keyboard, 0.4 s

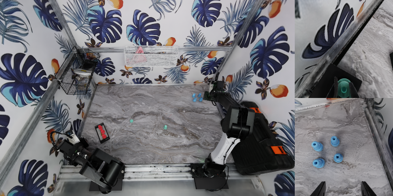R 478 761 621, 15 78 61, 97 0 -23, 47. L -458 812 285, -43 65 63, 82 -1 58, 16. Camera 884, 0 78 63, 100 1 0

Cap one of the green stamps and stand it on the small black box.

L> r1 s1 z31
